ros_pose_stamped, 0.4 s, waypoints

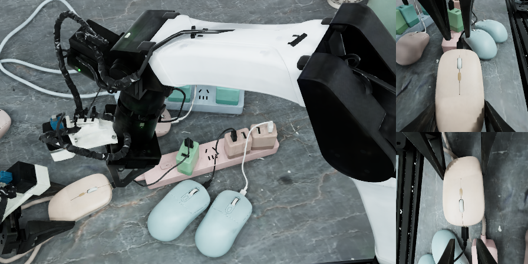R 189 77 89, -26 32 -91, 96 15 -22, 25. L 159 173 44, 19 -87 -45, -97 -22 1, 60. Camera -119 -12 724, 50 -4 -87, -9 -100 0
right_pose: {position: {x: 0.1885, y: 0.0772, z: 0.0887}, orientation: {x: -0.650, y: -0.730, z: -0.034, w: 0.208}}
right_gripper: {position: 0.0249}
left_pose: {position: {x: 0.1588, y: 0.1729, z: 0.0444}, orientation: {x: 0.669, y: -0.528, z: 0.405, w: 0.330}}
left_gripper: {position: 0.0602}

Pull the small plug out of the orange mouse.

right_pose: {position: {x: 0.1816, y: 0.0817, z: 0.0678}, orientation: {x: -0.670, y: -0.702, z: 0.026, w: 0.240}}
right_gripper: {position: 0.0256}
left_pose: {position: {x: 0.1591, y: 0.1730, z: 0.0448}, orientation: {x: 0.669, y: -0.528, z: 0.405, w: 0.330}}
left_gripper: {position: 0.0200}
